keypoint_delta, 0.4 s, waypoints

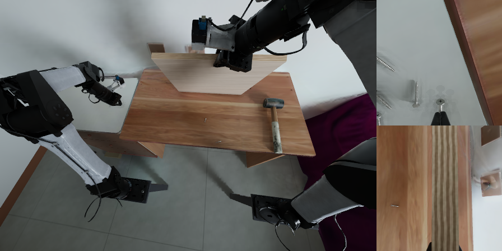R 66 242 316, -43 78 45, 11 -45 88, 17. L -419 541 409, 7 98 17, 89 2 -46, 2. Camera 570, -6 90 44, 100 7 0

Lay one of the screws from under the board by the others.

R499500499500494512497507486 L503515498505499496513500493
